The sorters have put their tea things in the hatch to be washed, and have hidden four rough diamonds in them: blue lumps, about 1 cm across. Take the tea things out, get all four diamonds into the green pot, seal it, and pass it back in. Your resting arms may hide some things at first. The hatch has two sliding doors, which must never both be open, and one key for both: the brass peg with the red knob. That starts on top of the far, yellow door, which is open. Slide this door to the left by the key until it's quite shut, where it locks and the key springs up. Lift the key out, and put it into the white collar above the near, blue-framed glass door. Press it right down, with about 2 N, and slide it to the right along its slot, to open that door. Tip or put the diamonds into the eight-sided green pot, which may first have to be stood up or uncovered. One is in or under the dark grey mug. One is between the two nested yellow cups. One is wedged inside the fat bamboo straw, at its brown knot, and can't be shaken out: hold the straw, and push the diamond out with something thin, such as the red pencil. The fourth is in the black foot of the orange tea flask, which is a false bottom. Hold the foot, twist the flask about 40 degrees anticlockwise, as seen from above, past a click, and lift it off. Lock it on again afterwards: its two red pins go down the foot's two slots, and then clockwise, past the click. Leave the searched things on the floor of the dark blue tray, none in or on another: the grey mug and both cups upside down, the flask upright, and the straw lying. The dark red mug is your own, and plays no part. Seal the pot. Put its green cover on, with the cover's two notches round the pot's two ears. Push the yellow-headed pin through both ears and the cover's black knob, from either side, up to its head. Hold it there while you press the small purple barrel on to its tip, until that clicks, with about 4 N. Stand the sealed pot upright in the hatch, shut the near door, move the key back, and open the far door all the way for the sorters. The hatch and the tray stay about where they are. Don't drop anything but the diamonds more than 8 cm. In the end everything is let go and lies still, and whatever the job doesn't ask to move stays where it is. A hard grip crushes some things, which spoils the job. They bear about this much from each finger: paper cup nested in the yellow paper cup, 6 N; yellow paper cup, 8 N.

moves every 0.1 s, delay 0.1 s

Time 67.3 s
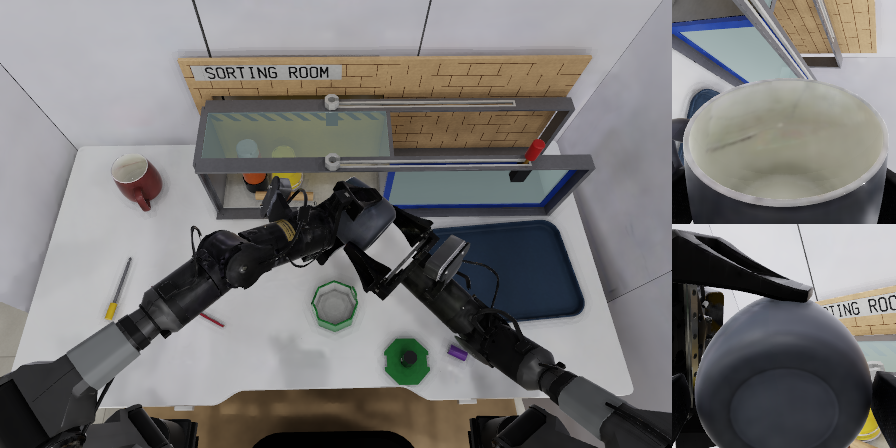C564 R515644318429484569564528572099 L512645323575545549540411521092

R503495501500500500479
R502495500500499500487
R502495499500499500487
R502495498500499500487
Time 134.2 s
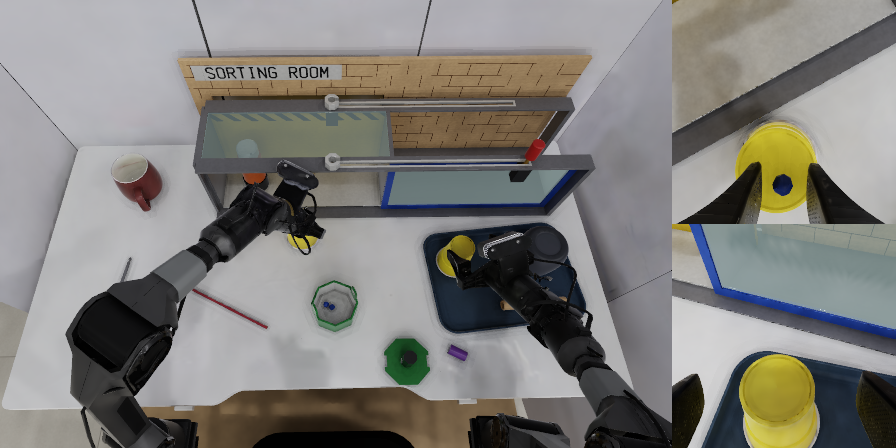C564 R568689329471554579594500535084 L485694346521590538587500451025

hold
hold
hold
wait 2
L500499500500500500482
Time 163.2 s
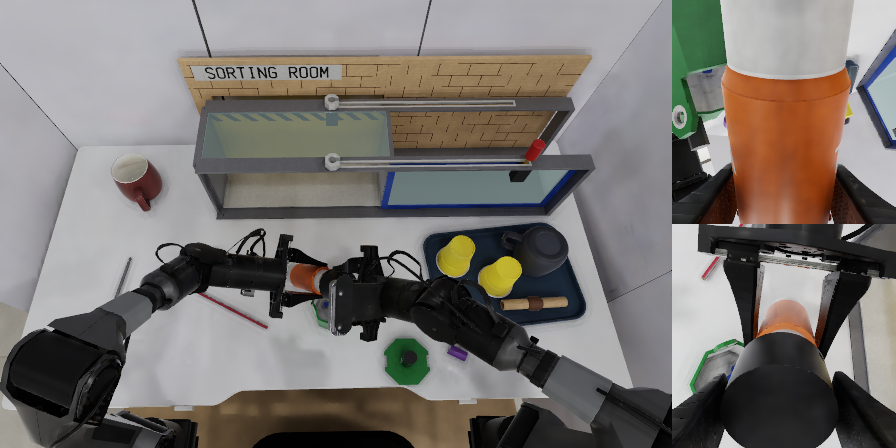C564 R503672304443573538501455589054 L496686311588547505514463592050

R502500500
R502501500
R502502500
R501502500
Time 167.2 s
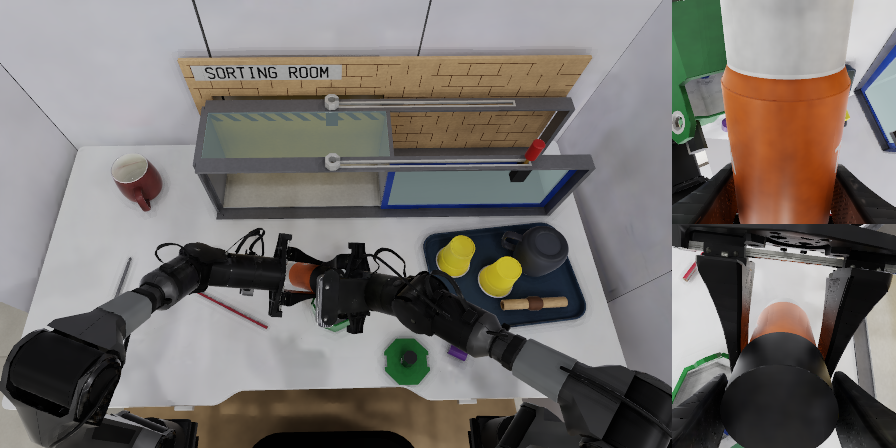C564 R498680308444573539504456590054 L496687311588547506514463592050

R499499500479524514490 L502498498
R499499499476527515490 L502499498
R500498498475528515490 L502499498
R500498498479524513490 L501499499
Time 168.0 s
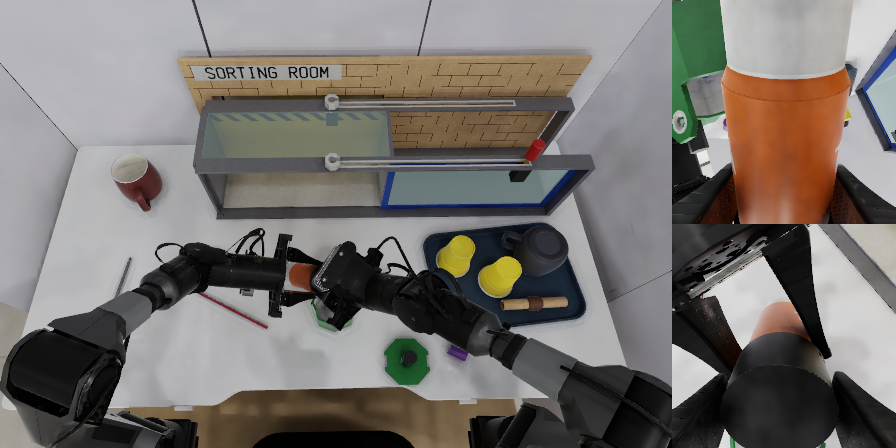C564 R498679308443573537552497585054 L496687311588547506514463592050

R501497498497503502490
R500497498498502502490
R500498498498502502490
R500498499498502501490
R500498499498502501490
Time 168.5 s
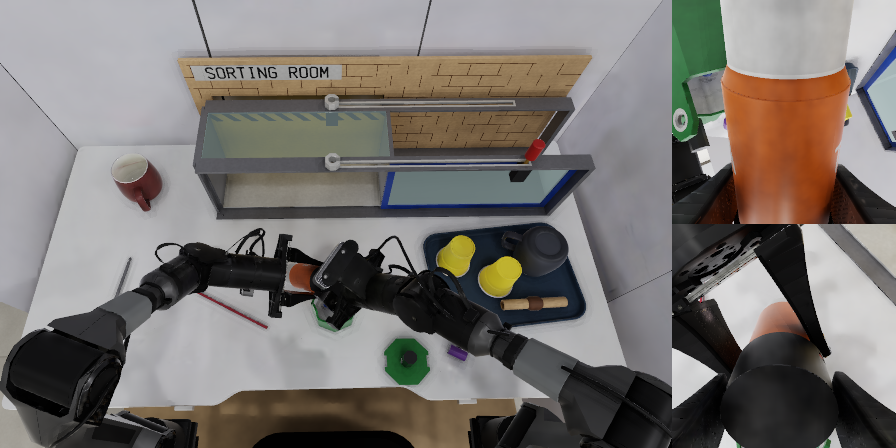C564 R499679308443573537554499584054 L496686311588547505514463592050

R500498499498502501490
hold
hold
hold
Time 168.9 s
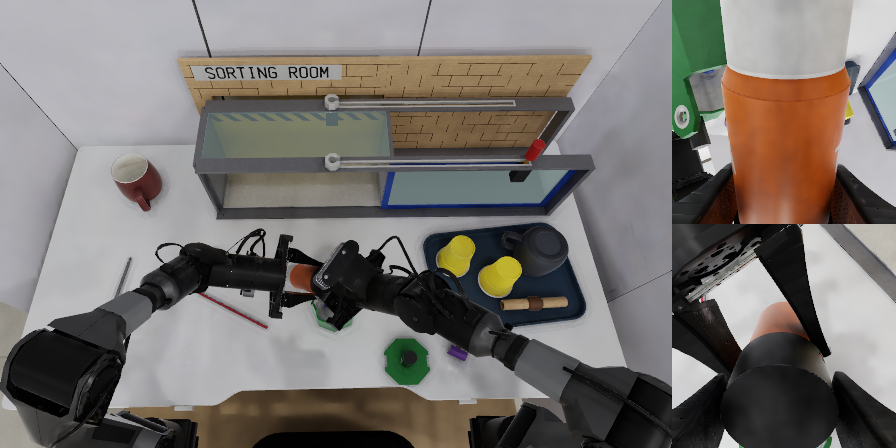C564 R499679307443574537554500584054 L496686310588547504515464592050

hold
L499500502
hold
hold
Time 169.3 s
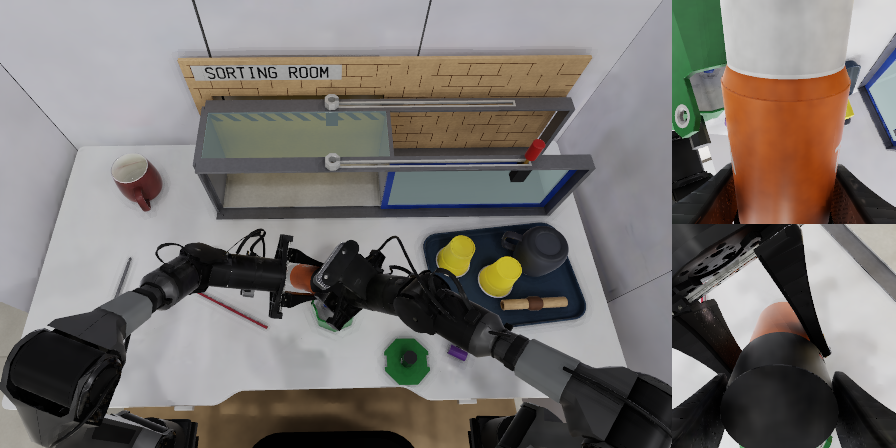C564 R499679307443574537554500584054 L496686310588547504515464592050

L499500502
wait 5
R499499501500501501518
R499499501500501501518
R500500500502498499513
R502503500506493495500 L499503499
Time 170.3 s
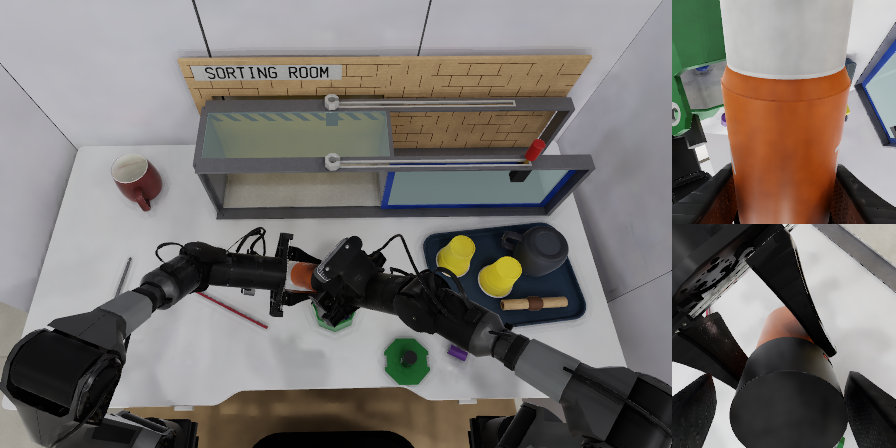C564 R498678308442573537561508579070 L496685311589546505514462592050

R503504500506493495500 L499503498
R503503500505493495500 L499503498
R503503500504495496500 L499502498
R502503500503497497500 L499502498
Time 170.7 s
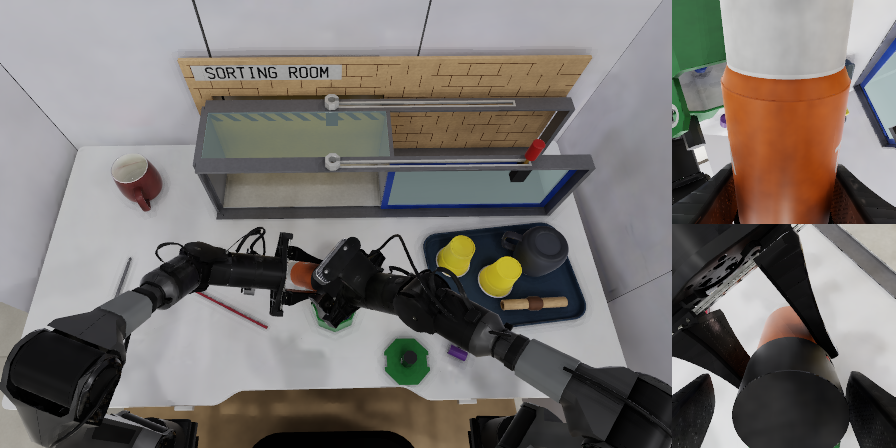C564 R498678308442573537557504582072 L496686311589546506514462592050

R502503499 L499502498
R508496496 L499502498
R513489492 L499502498
R523475485499501501500 L500505503507502507490
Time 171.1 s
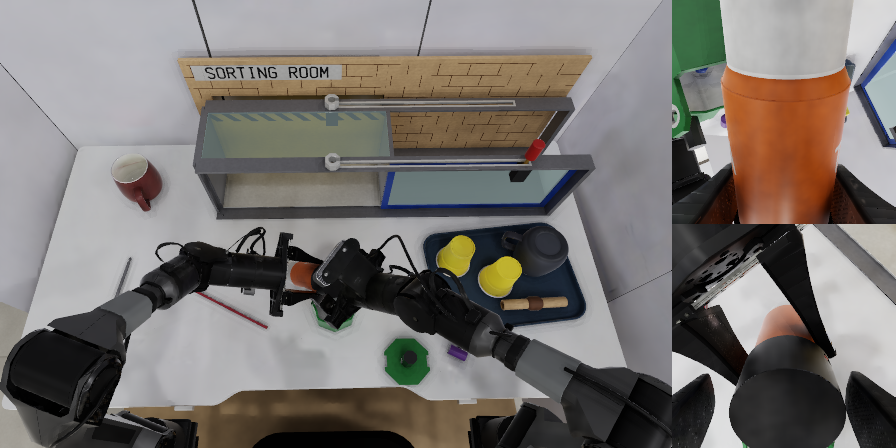C564 R499677307442573537556502583072 L496686311588546506514462592050

R531464480 L500507507513503513490
R540455474499505504500 L500504518524503520490
R546452470500508507500 L500498528533503523490
R553453467500512510500 L501496536538503524490
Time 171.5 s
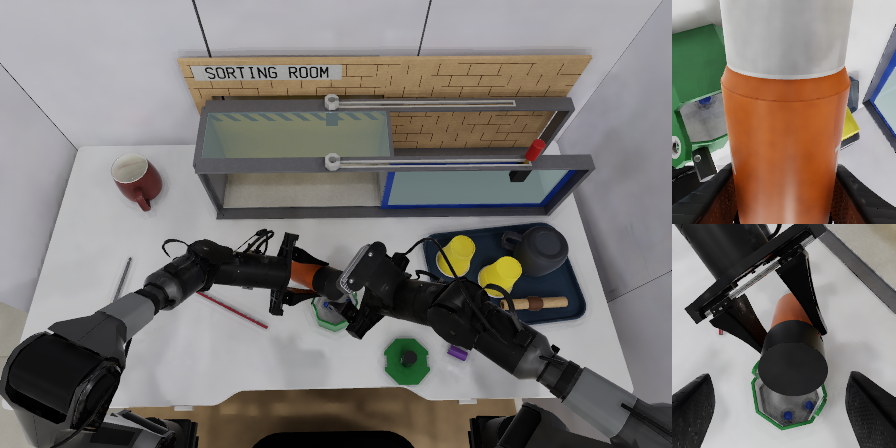C564 R508665300440571538556502583072 L496688313581558510524452584050

R557457466500513511500 L503495539539504525490
R560466466499515511500 L509496539540506525490
R561472465499515511500 L515496539541507524490
R555482470498514510500 L526497535541510521490
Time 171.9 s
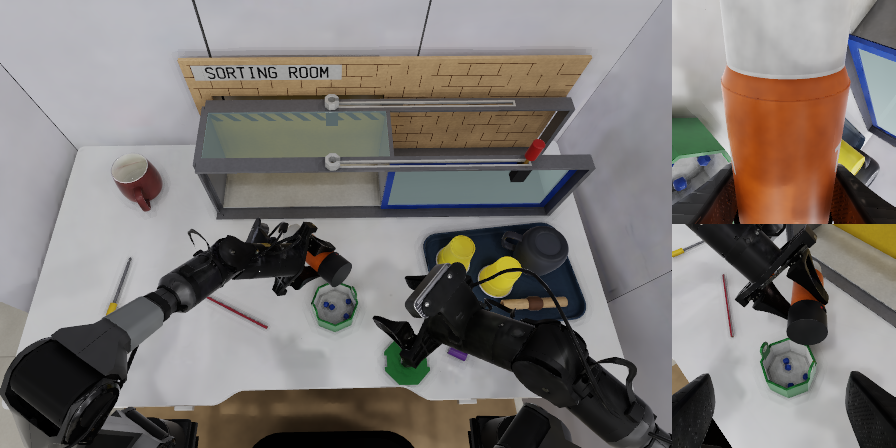C564 R525649289437561548566508575072 L498688323565569531546431556050

R548489475498513508500 L534497533541512519490
R530495484499508505500 L547494523542516515490
R514501492498505503500 L557490516543519513490
R505503498498503501500 L568486504542523508490
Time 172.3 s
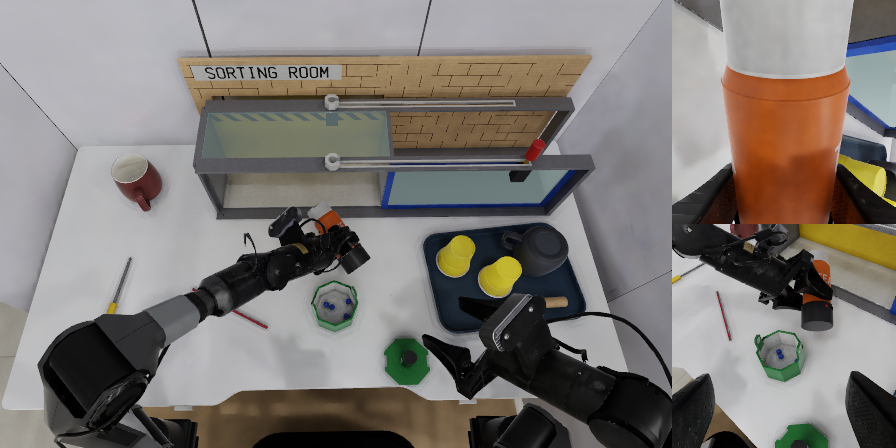C564 R539644281438555556573514567072 L510689330558564550566427517050

R503503500 L574483494542525505490
R502502500 L579482482539527500490
R501502499 L581481473539529498490
R501502499 L580483466538529498490
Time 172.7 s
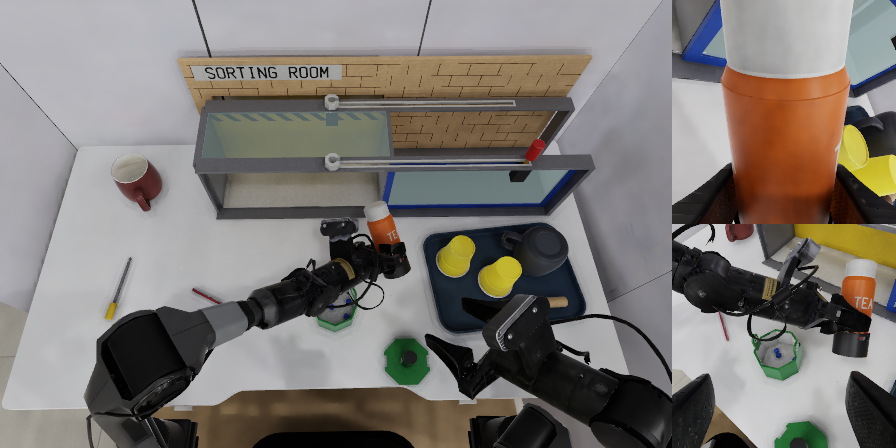C564 R540644281439555557574515565072 L532688327570547554569435468050

L578485461538529498490
L572492466541526501490
L566499473543522503490
L558509483545517505490
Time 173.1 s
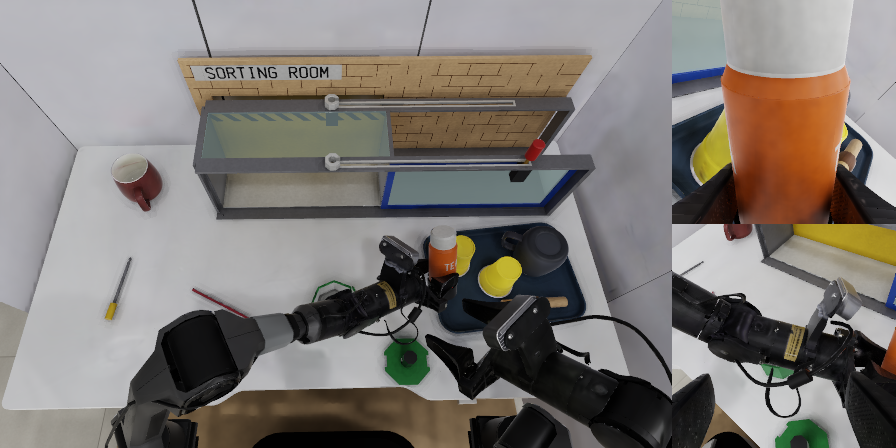C564 R540645281439555557575516565072 L556688315585530544553457427050

L552517489545514507490
L535523495533508504490
L520525498520504500490
L509518500509502497490
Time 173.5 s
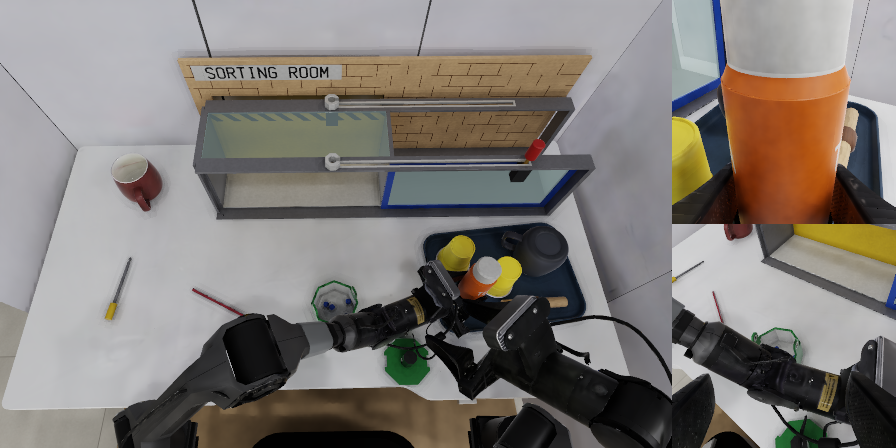C564 R540645281439555557575516565072 L570698311589522539541496409050

L506509502505500495490
L505498503504500495490
L503497502503500496490
L502497501502500498490
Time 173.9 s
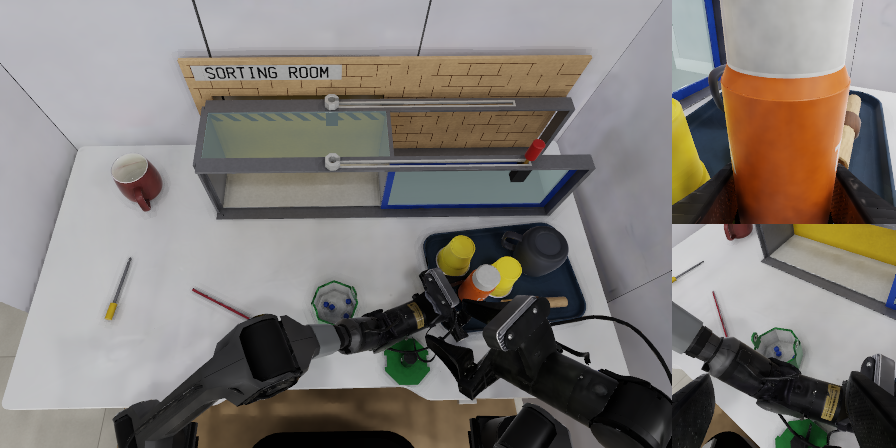C564 R540645281439555557575516565072 L572703311590519539540499409050

L502497501502500498490
L502497501
L502497501502500498490
L502497501
L502497501
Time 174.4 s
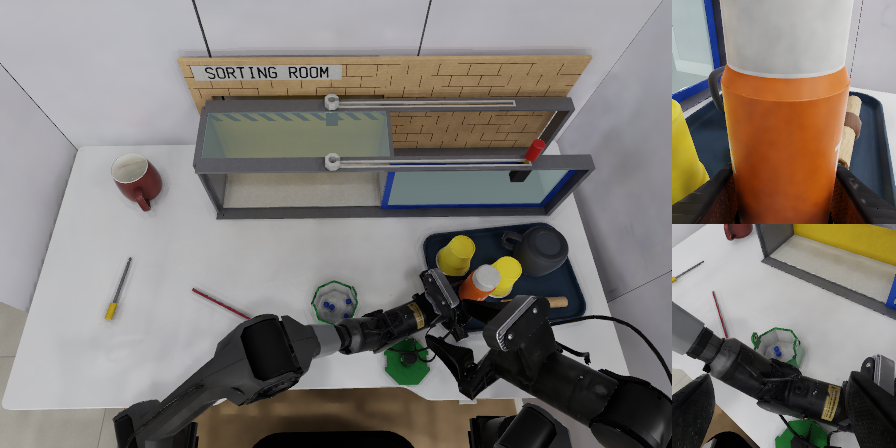C564 R540645281439555557575516565072 L572703311590518540540499409050

L501497501
L501498501
L500498500
L500498500
L500498500
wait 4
R500500500500499500473 L500499500500500500515
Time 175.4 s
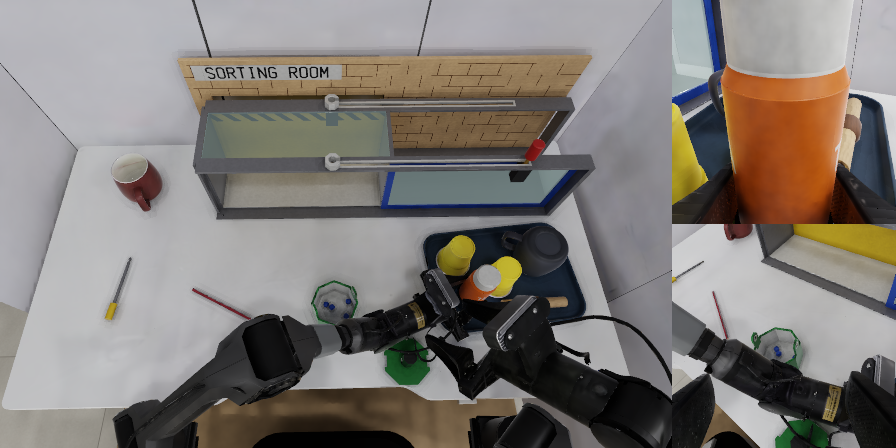C564 R540645281439555557575516565072 L572703311590517540540500408050

R500500500500499500473 L500500500500500500515
R500500499500499500485 L500500500500500500511
hold
L493499497
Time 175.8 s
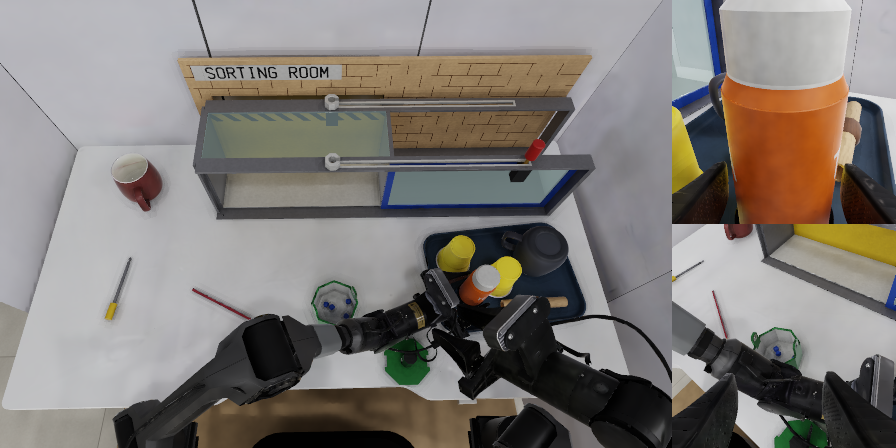C564 R540645281439555557574515565046 L572702311590516540540500409063

L486496494
L474488488
L465481484
L460465485500500502500
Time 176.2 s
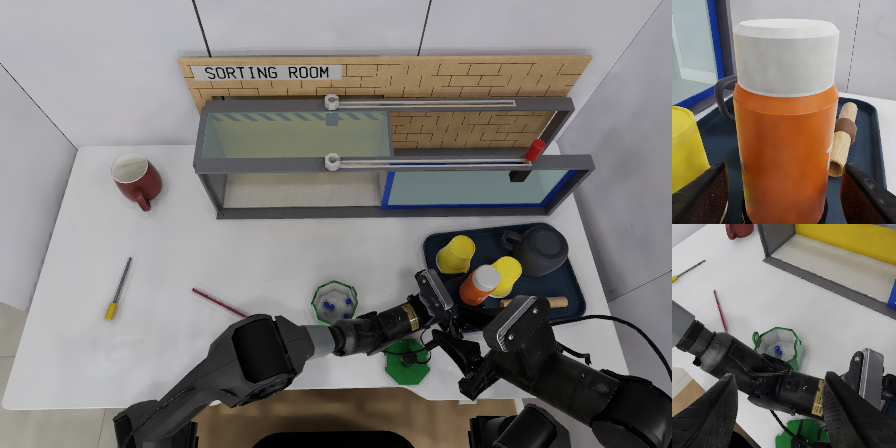C564 R540645281439555556574515565046 L569700310590516540540500409063

L458452487500499502500
L449454502499496508500
L440466517498493515500
L430484529496490521500
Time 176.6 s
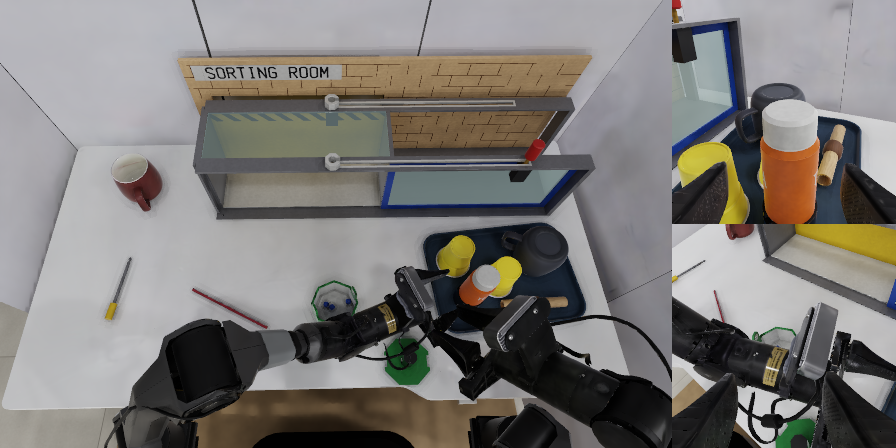C564 R540645281439555556574515565046 L554681306590517541541502409063

L423497533495489524500
R496514502497500496500 L419504527494489525500
R492528504494499492500 L417508521493490525500
R490549505489498486500 L416512516492490524500
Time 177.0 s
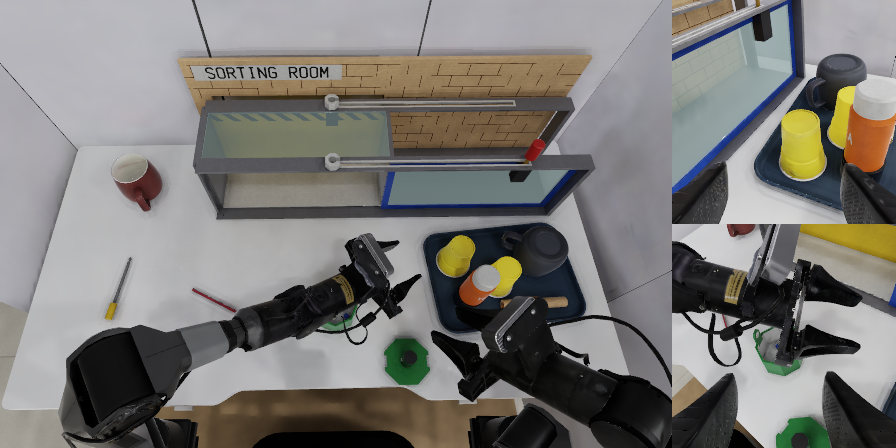C564 R539647280439557555574515566046 L530674317578536551551510414063

R488562505487498482500 L415515514491489523500
R491569501486496480500 L414519513491488522500
R494571498487496479500 L414522513491488521500
R500571493487496478500 L414525511490487520500
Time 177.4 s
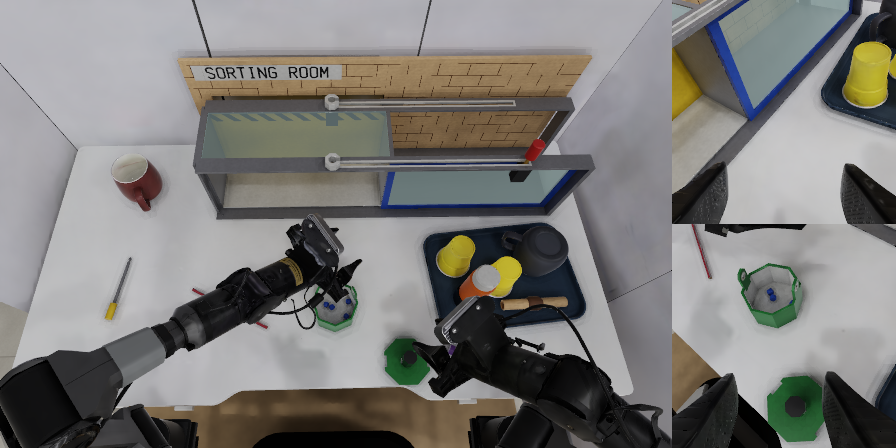C564 R537664281449574544574512566046 L507674322564553556558515420063

R504570490487495477500 L415526510488487518500
R508560489489496480500 L415527506487485516500
R509549489492496483500 L415528504486485515500
R505529494496498489500 L415529499485484513500
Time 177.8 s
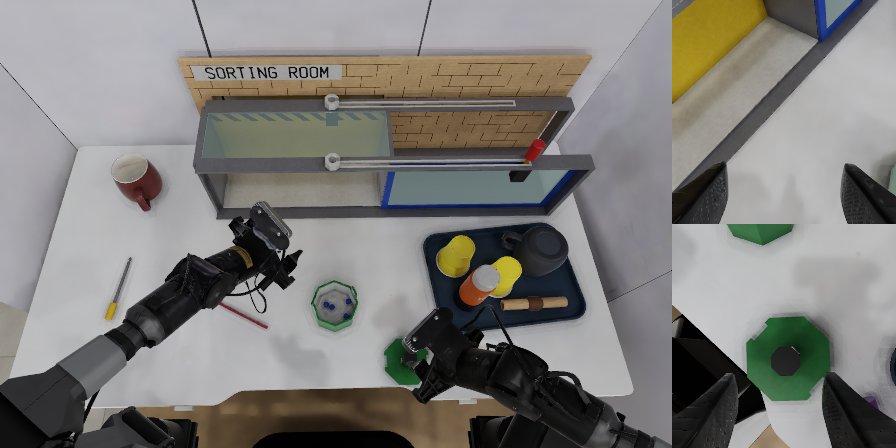C564 R538687277468591528573505569046 L480679328543568559566521428063

R502513499499499495500 L416529496484484512500
R499504502 L417529491484483510500
R499502502 L418529488484483508500
R499501502 L418529483483482506500
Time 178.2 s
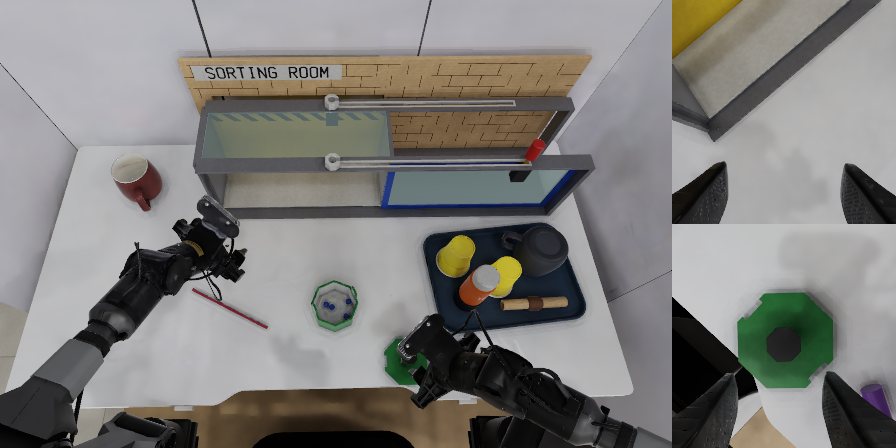C564 R540694275475594523572502570046 L449686331520581556577522441063

R499501502 L420528479483482504500
R499501502 L423527472483482501500
L425528466482481499500
L430528459482481496500
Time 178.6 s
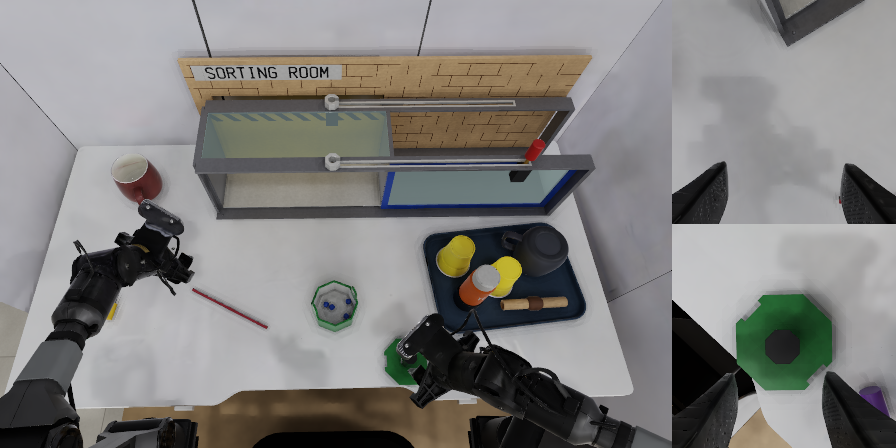C564 R540694275475594524571501570046 L421691327504588547588520456063

L434528454483481494500
L442527448484481492500
L449526445485482490500
L463522449488485489500
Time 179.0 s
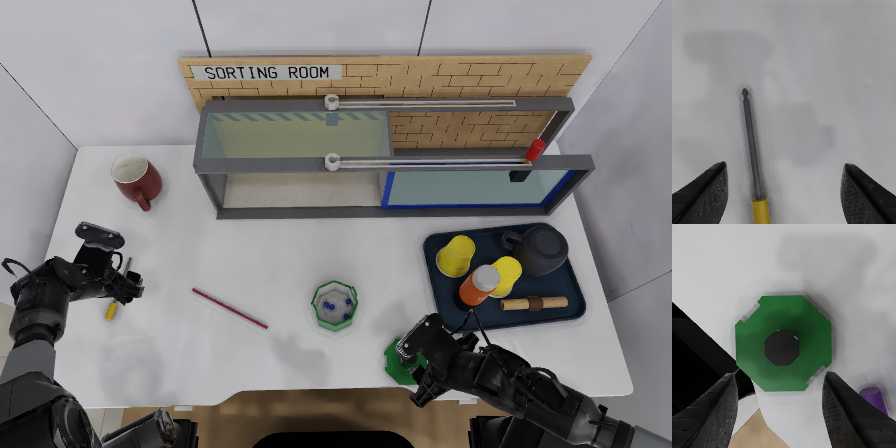C564 R540694275475594524571501570046 L397696314497593536596513475063

L474519455491487489500
L490515470493493491500
L501512482495497493500
L508510490496499494500
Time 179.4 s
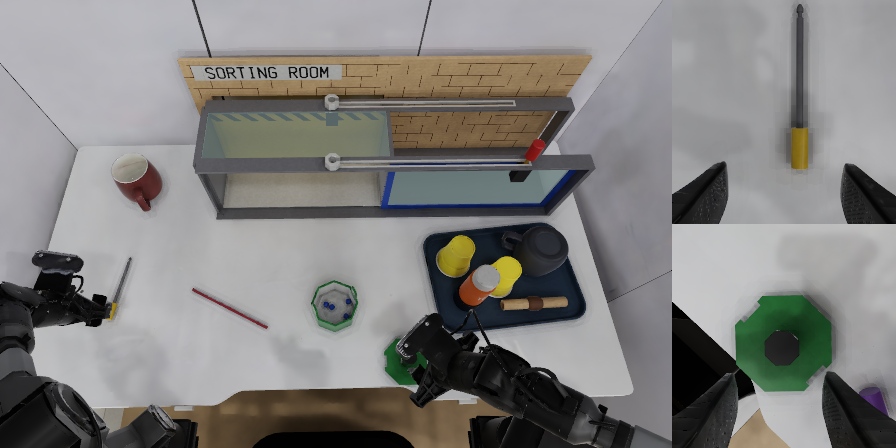C564 R540694275475594524571501570046 L386699304497595530599507488063

L509510493496500494500
L509510493496499494500
L509509493496499494500
L507507494497499495500
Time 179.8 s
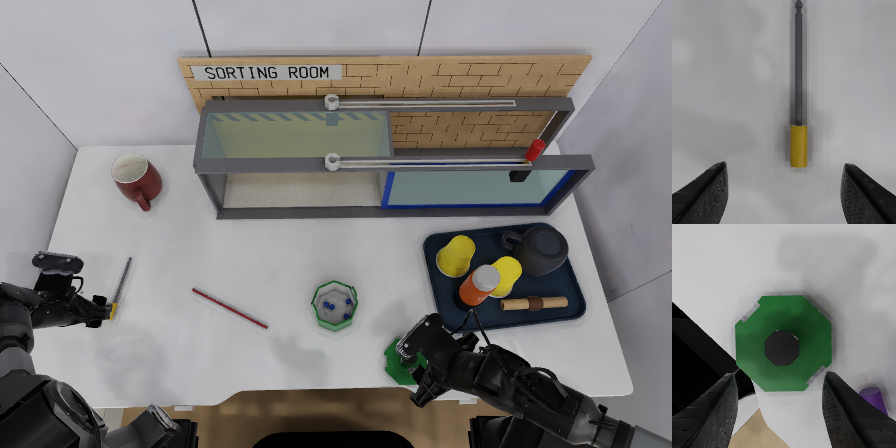C564 R540694275475594524571501570046 L386700303498596529599506488063

L505505496498499497500
L502503498
hold
hold
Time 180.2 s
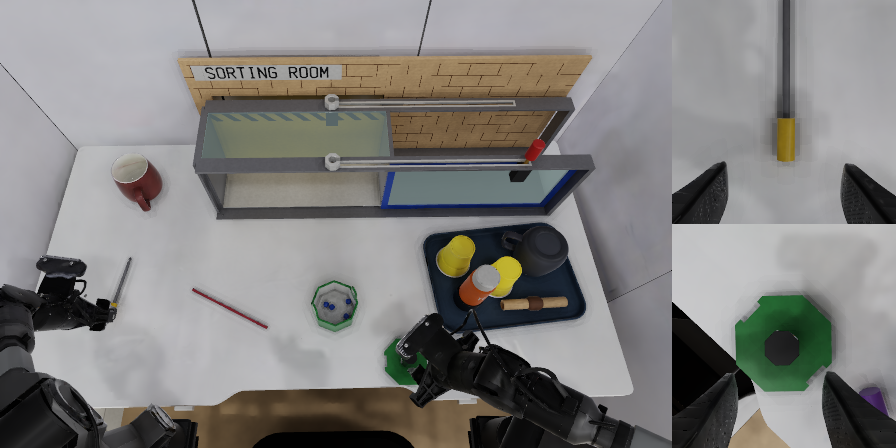C564 R540694275475594524571501570046 L388702302502596527599502488063

hold
hold
R498506502 L500506502500500500470
R496513504 L500512503500500500470
R494522507 L501521506500500500482
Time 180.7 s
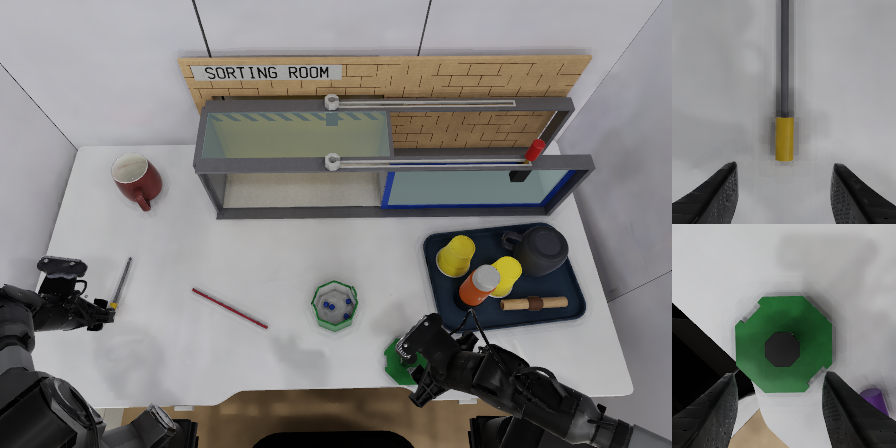C564 R540694275475594524571501570046 L388702302502596526599501488052

R493528508 L499527509
R493527509 L499526510
R494524508 L499523509502501502500
R495517507 L499516508502501502500
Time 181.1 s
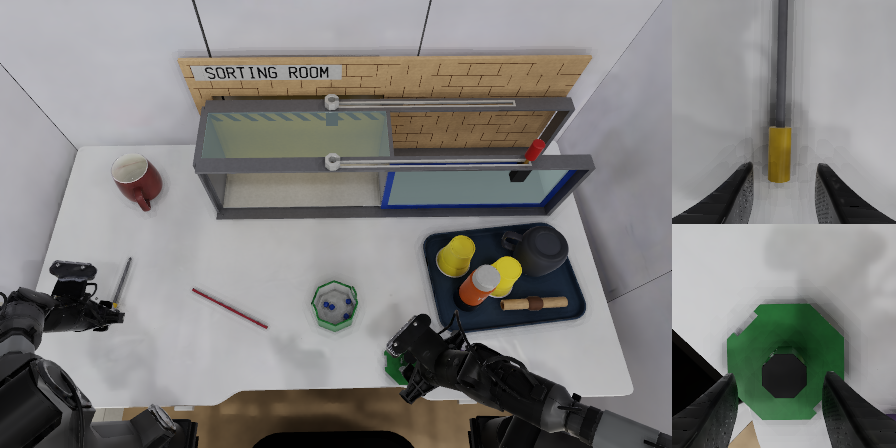C564 R537704277476594523571501570046 L389711303504597525600499490034

R497513505 L498511507502502502500
R499507504 L498505505501502502500
R500503502 L499502504501502502500
R501501501 L499500503
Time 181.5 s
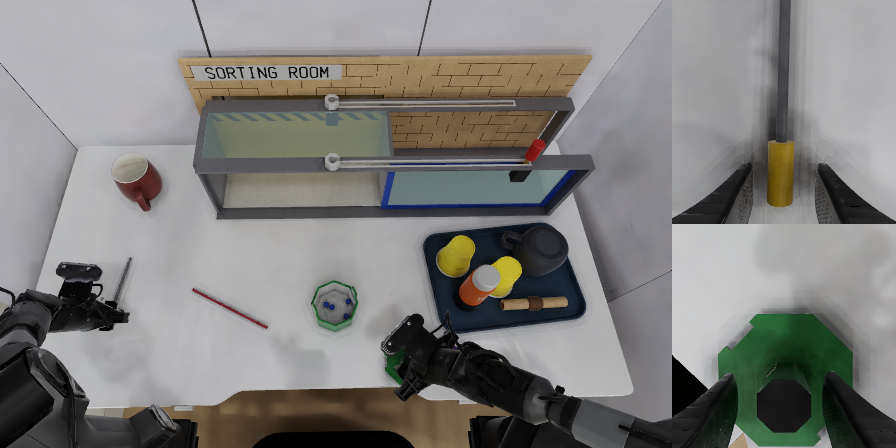C564 R536708279476594523571501571046 L389715304504597526600499491034

L499500503
L499500502
L499500502
L499500502
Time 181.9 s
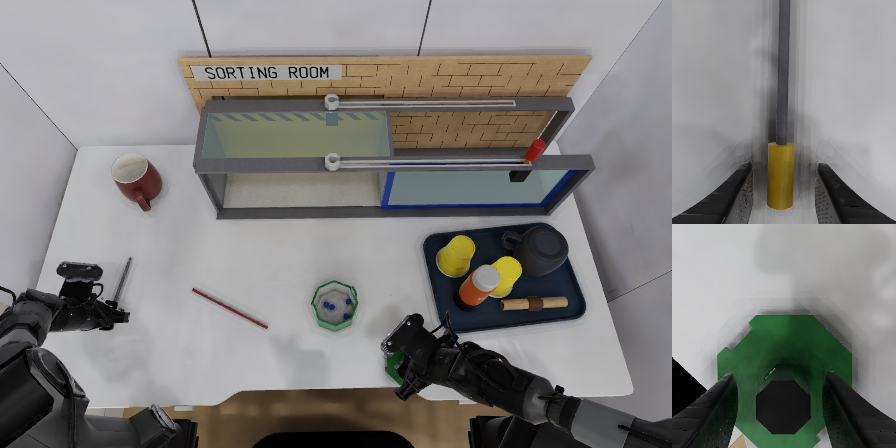C564 R536708279476594523571501571046 L389715304503597526600499490034

hold
hold
hold
hold
